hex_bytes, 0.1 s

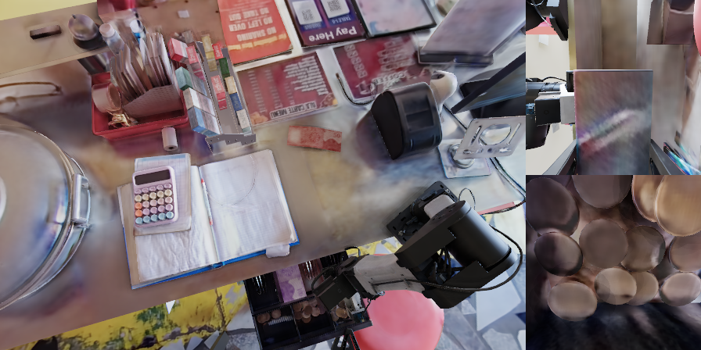R 208 888 -37, 2 100 -6, -96 1 -28, 18. L 222 879 -179, 7 2 100, 0 100 -2, 60. Camera 910, -1 95 30, 100 1 0

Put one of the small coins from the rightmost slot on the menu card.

8097F17E77E88187FEDD78008008008008008006B3
